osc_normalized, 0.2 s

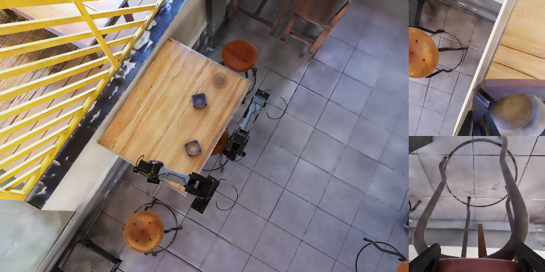R 41 -63 -305, 34 -1 -94, -2 100 -2, 91. L 300 367 71, 21 9 -97, 35 -94 -1, 12. Camera -44 398 1789, 12 -21 -97, -86 -50 0

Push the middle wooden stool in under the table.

[0.019, -0.009, 0.003, 0.003, -0.002, 0.015, -1.00, 0.031, -0.159, -0.042, -0.007, 0.005, -0.117, 1.00]
